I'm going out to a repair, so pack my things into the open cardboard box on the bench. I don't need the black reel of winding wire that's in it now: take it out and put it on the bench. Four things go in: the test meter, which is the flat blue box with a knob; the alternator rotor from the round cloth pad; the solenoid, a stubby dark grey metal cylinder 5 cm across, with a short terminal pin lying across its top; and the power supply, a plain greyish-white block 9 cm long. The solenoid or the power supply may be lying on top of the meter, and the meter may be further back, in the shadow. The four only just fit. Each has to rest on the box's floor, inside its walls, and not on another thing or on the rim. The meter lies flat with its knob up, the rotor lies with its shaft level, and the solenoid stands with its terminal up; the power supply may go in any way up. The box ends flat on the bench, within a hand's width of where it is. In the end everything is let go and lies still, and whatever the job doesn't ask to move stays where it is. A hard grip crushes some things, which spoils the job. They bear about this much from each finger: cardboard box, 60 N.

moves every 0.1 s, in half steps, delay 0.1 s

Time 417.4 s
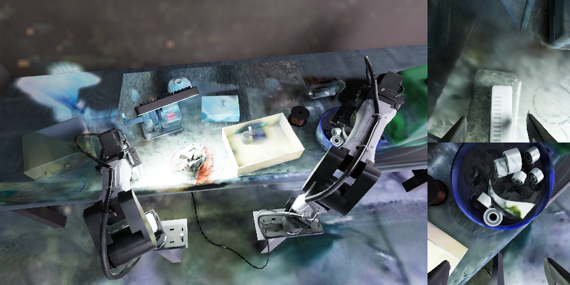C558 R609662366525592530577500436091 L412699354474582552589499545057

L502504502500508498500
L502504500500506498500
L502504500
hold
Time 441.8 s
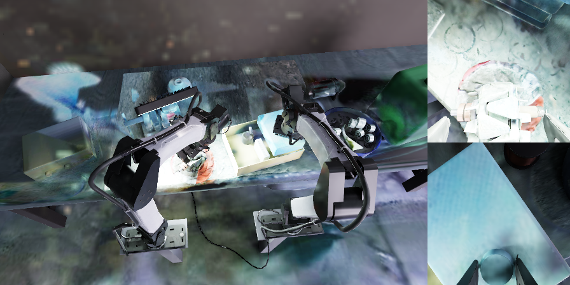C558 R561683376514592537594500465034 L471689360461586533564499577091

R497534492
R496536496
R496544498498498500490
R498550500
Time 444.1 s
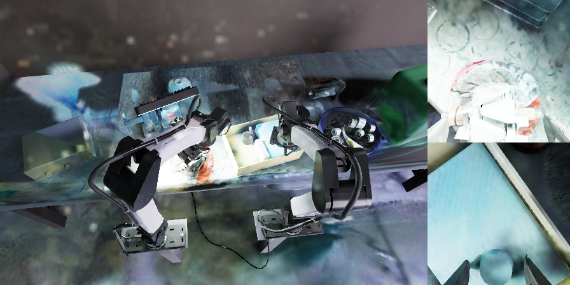C558 R561697377514591538594500465051 L471692361463586535564495577091

R561378456510510499509 L489550487496498504500
R576382426504510500523 L489540487494500503460
R575386419502508500519 L490532485493500505460
R567390419500504502521 L495526491494500503460
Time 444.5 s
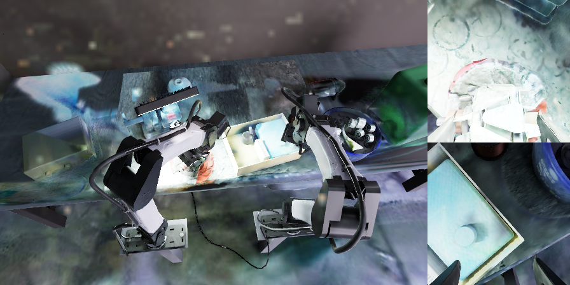C558 R572681366519592535589499454074 L471696361463586536564495577078

R563392420500502502512 L495526491494500503460
R546408441502496502507 L487436527525500509460
R530424461506490501500 L480348560555500516490
R508454483506486503500 L509330565557526514490
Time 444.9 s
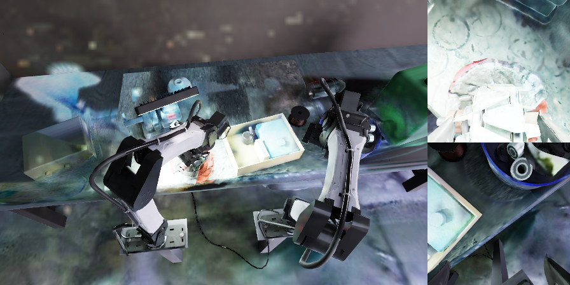C558 R585666352523593530584497445091 L471696361463586536564495577079

R494474495506486503500 L541316571559550512490
R488484503504488502500 L569308568555574510490
R488486501504490502500 L586310559550586507490
R490486501504492502500 L590314548543592509490
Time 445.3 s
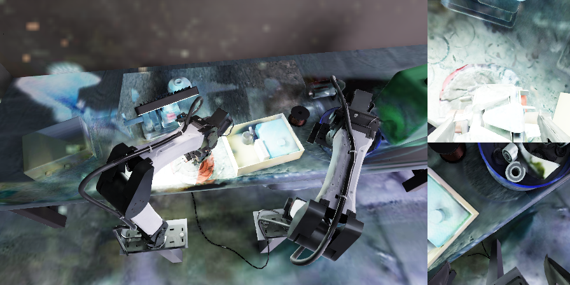C558 R587663351522592531585497447091 L478687365474583550581491557079

R490486501504492502500 L588314541539596508490
R490486501504492502500 L595312538542600506490
R490486501504494504500 L603304537544604499490
R490486501504494504500 L613300534549608493490
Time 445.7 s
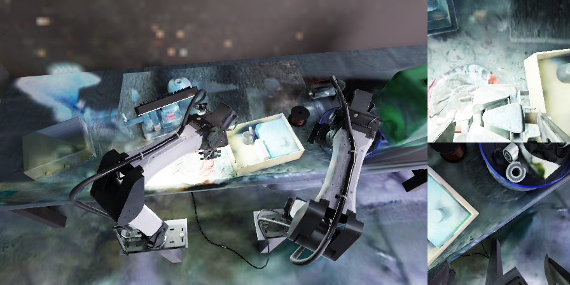C558 R587663351522592531585497448091 L490681366498584554599495511079

R490486501504494504500 L620300529549610489490
R490486501504494502500 L626304525550614487490
R492486501504494502500 L630312522548616485490
R492486501504494502500 L633326520544618485490
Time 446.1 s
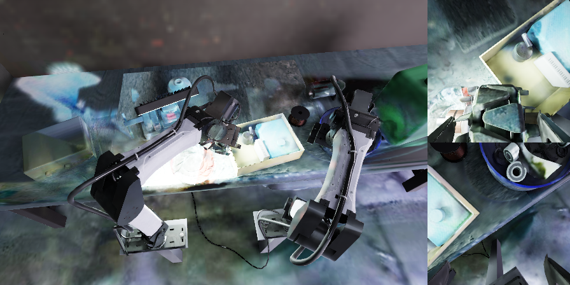C558 R586663351522592531586497448091 L504672367526584548591496458079

R492486501504494502500 L635342512540618484490
R492486501504494502500 L632350506540618480490
R492486501504494502500 L630346506541618474490
R492488501504496502500 L606368509540590466490
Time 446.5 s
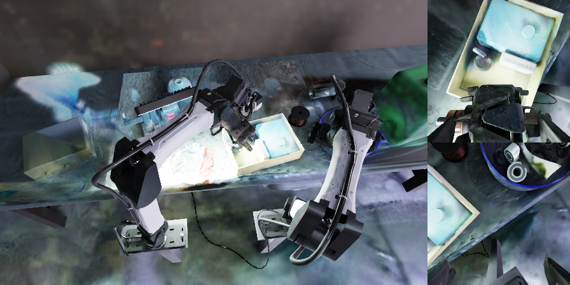C558 R586663351521592532586498449091 L520668368543586527557497418079

R494492501 L581392515540560460490
R496496500 L555400510534536459490
R498498500 L540408504526524465490
L530408497519518468490
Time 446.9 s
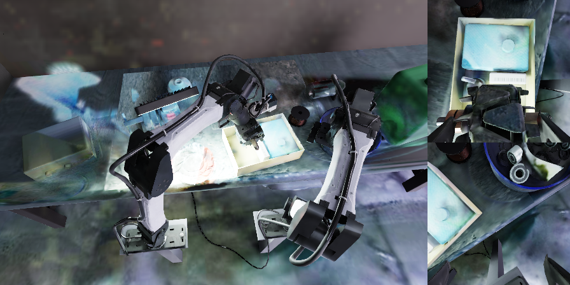C558 R586662351520592533587499450091 L529668371551583520534502406079

L529402495517516468490
L532394499520516466490
L534390500520516464490
L534390500520516464490
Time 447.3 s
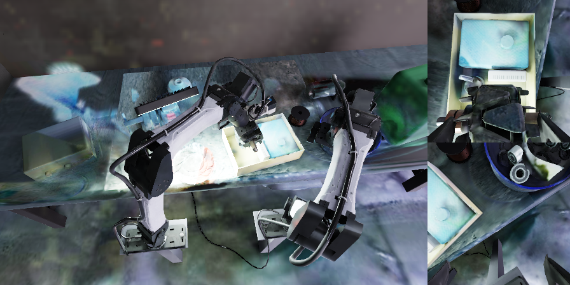C558 R585662351520592533587499450091 L528670370551584519533502406079

L534390500520514464490
L534390500520514464490
L532390499520514464490
L532390499520514464490
L532388499520514464490
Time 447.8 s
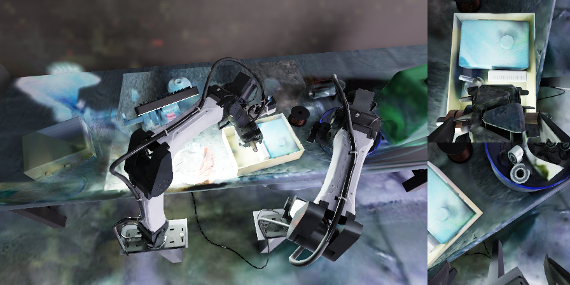C558 R585661351520592534587499450091 L528671370551584519533502405079

L532386499520514464490
L534386500520514464490
L534386500520514464490
L530402503518514466490
L529420507517514468490
L529444509515514469490
L529462509515514471490
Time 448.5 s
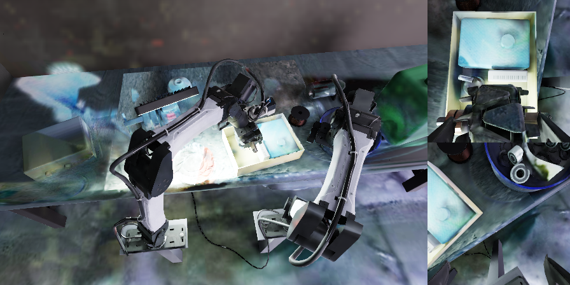C558 R585661351520592534587499450091 L528673370551584519533502406079

L531474507513514471490
L535476508515514469490
L537464508515514467490
L539450510515514467490
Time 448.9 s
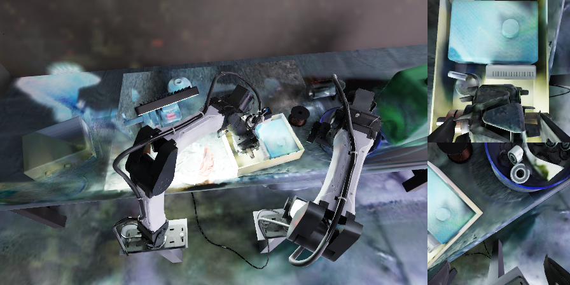C558 R585661351520592534587499450091 L527685371549585518533501406079

L541432512517514468490
L545420515518514466490
L545416515520514466490
L545418515520514466490
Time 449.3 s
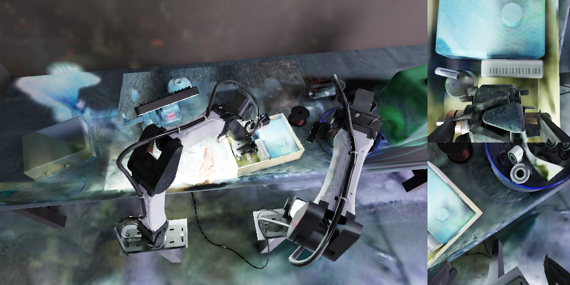C558 R585661351520592534587499450091 L527692370549585517533501405079

L539434510513514471490
L531448507508512477490
L528458505506510481490
L524464505506510483490
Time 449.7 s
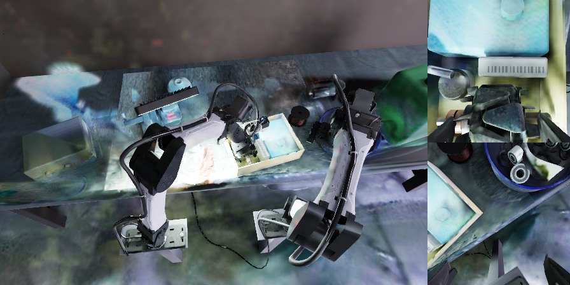C558 R585661351520592534587499450091 L526695370548586516532500405079

L525456507508510481490
L525456507508510481490
L525456507508510481490
L525456507508510481490
L526456505508510481490
L526456505508510481490
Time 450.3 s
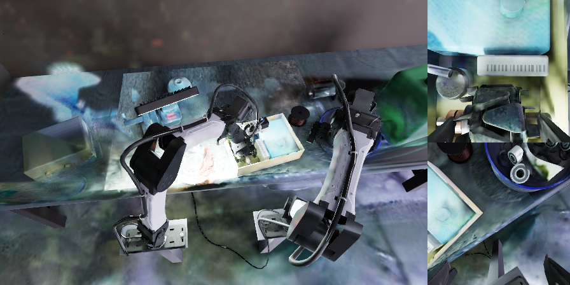C558 R585661351520592534587499450091 L526696370549586516532499405079

L524458503508508483490
L522458502506506485490
L522458502506506485490
L522458502506506485490
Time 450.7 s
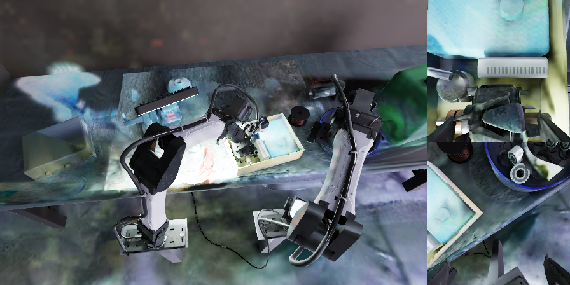C558 R585661351520592534587499450091 L527696370550585516531499405079

L522458502506506485490
L512480497501506492514
L505504492496504498514
L507476493498504496512
L497464488494502501500
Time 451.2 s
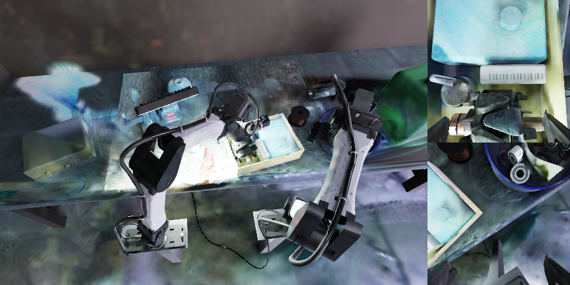C558 R585661351520592534587499450091 L528693371553583517530500405091

L457448471491490507500
L420438457491480511500
L387434446490470515500
L368446440488462519500
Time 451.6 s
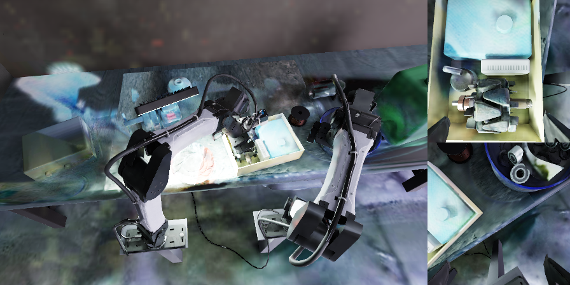C558 R585661351520592534587499450091 L522680367552583518533500406091

L364466435484460522500
L366474434481460524500
L393486448482466520500
L415496463484472516500
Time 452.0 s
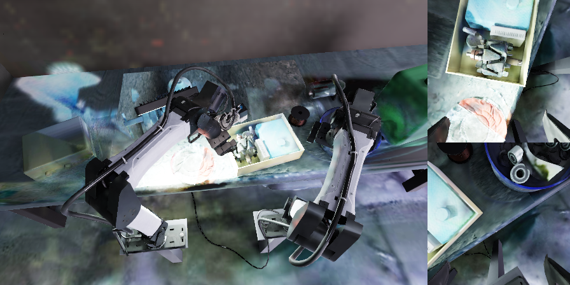C558 R585661351520592534587499450091 L502665356544587524548500412091

L450514483487480513500
L471524493487486511500
L483528494489490511500
L485528494487492511500
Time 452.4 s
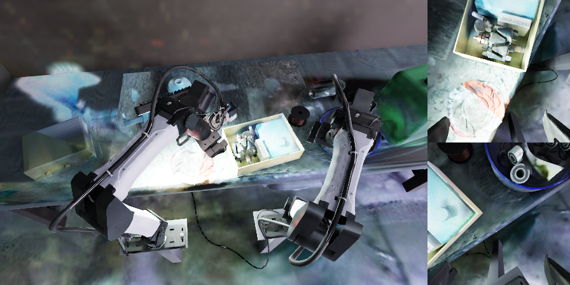C558 R585661351520592534587499450091 L496662354541588526554500416091

L485530494487492511500
L486528495489494511500
L486528495489494509500
L486528495489494509500
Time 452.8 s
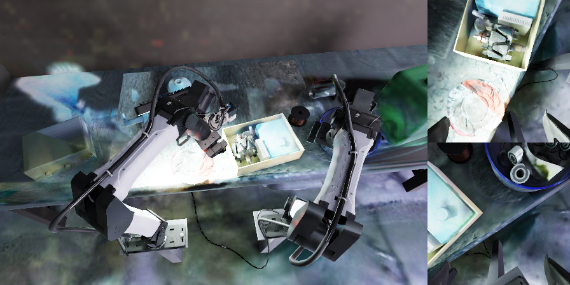C558 R585661351520592534587499450091 L495663354540588526555500416091

L486528495489494509500
L486528495489494509500
L486528495489494509500
L488528495489494509500
L492524497491496507500
L494522497491496507500
L496522498491498507500
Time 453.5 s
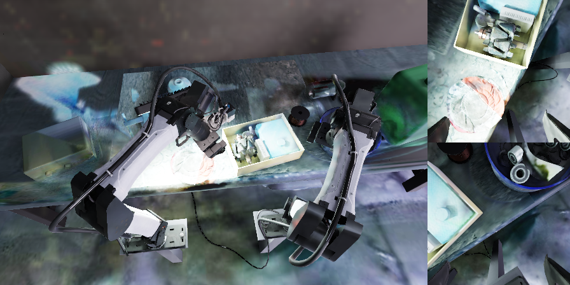C558 R585661351520592534587499450091 L494663353538589525556499417091

L496520500493498505500
L498518500494500503500
L498518500496500504500
L500516500496500504500
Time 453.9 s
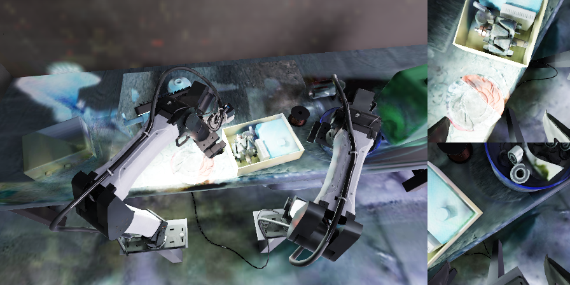C558 R585661351520592534587499450091 L494664353537589525557499418091

L500518498494500503500
L500518498496500504500
L500518498496500504500
L500518498494500503500
L500518498494500503500
L500518498496500504500
L500518498496500504500
L500518498496500504500
L500518498494500503500
L500516498496500504500
L500516498496500504500
L500516498496500504500
L500516498494500503500
L500516498494500503500
L500516498
L500512496
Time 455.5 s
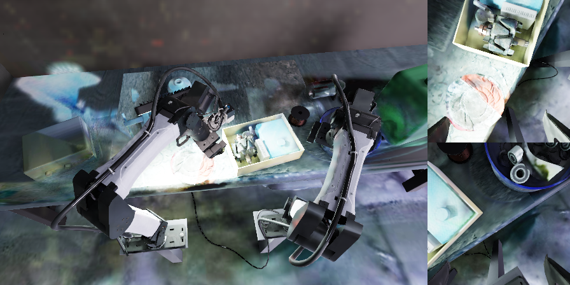C558 R585661351520592534587499450091 L494664353537590524557499418091

done
